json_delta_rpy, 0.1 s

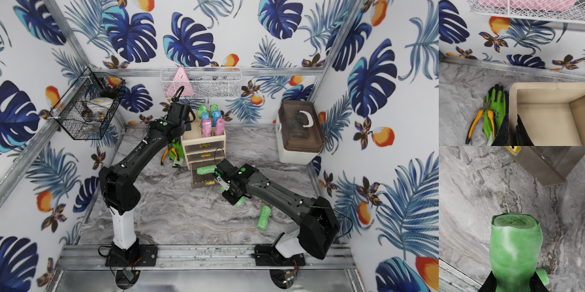R 215 -118 122, 18 5 -98, 73 -68 10, 27. L 521 129 274, 81 15 -57, 18 -98 -1, 8. Camera -116 -58 886, 62 0 -78, 0 -100 0

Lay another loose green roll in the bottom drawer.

{"right": {"position": {"x": 11.0, "y": 10.3, "z": 1.8}, "rotation": {"roll": -0.4, "pitch": -0.5, "yaw": 4.2}, "grip": 0.00}, "left": {"grip": 0.00}}
